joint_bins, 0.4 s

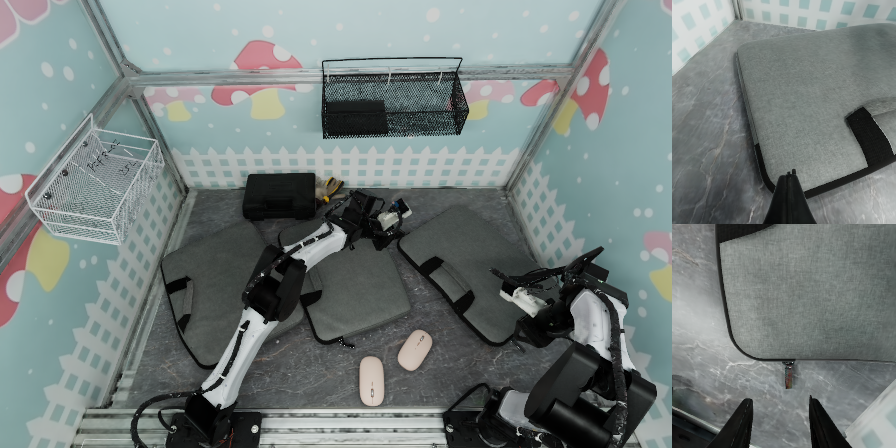R joints -37 75 52 -64 -11 -71, 190 -409 91, 16 11 -98, 55 -83 0, 37. L joints -36 147 123 -13 34 22, 487 -152 78, 22 -83 -51, -96 -26 2, 0. Camera -124 36 886, 63 0 -78, 0 -100 0

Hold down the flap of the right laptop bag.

124 130 129 127 126 121 101 128 128 128 128 128 128 0
